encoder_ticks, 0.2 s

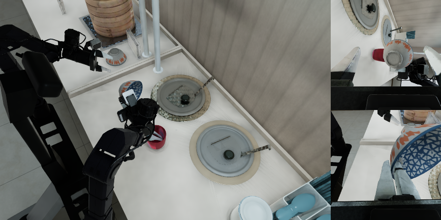R joints 32 104 -52 -32 54 -23, 298 -8 190, 3 98 -21, 100 -4 -4, 5. L joints -10 81 -34 -33 -31 -68, 343 182 213, 69 -66 -30, 9 -33 94, 101. Camera 113 -559 920, 33 47 -82, 81 -59 -1
2409,3233,1455,1684,2664,1790,5,1934,2967,1656,1667,1698,1276,101

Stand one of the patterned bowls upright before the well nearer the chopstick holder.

2378,3147,1454,1839,2657,1705,0,1975,2983,1610,1770,1680,1326,101
